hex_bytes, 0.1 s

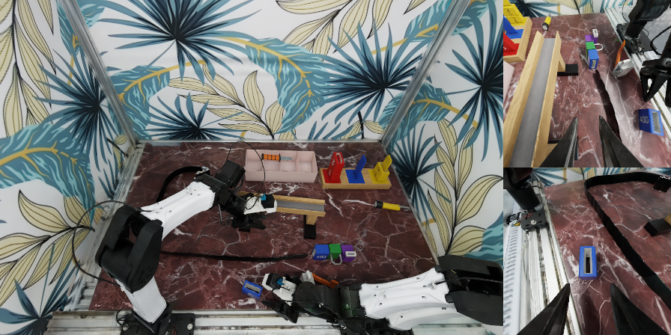R 61 806 192, -75 59 31, 38 0 92, 52. L 41 729 377, 73 67 -12, -16 -1 -99, 29. Camera 865, 1 77 63, 100 -1 0

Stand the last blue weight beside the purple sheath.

80780480280080080071D800800800800800800AE4
